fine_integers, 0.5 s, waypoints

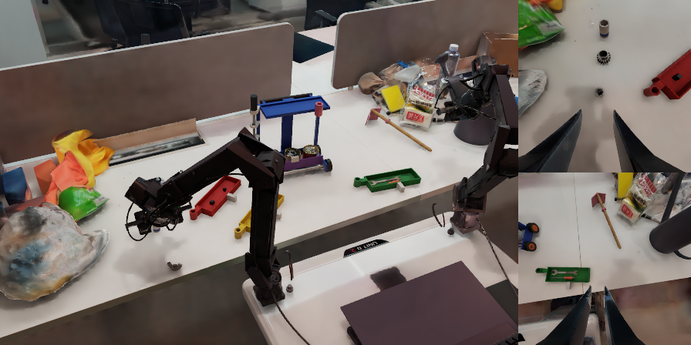R 214 -380 226, 56 -6 -82, -11 -99 0, 17. L 297 498 69, 63 1 -77, 3 -100 1, 43. Camera -663 619 930, 73 -32 -60, -40 -92 0
21370,-38009,22558,29644,-1718,9236,1701,29669,49775,6927,-29538,-515,-10587,4290

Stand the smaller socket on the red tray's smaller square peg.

21378,-38010,22545,29633,-1720,9246,1634,33894,49904,2202,-29428,-558,-10784,4407
